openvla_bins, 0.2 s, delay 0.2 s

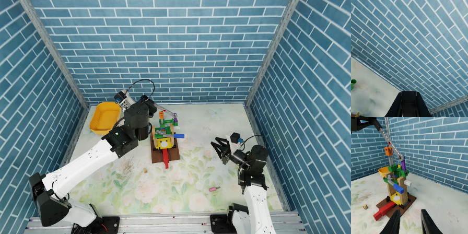R 177 110 764, -72 -49 49, 70 -54 47, 29. L -130 -74 710, -6 -70 71, 71 -53 -46, 18. Camera 914, 0 -64 -77

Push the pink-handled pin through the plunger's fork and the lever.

128 128 128 128 128 128 84 124 131 130 130 134 123 0
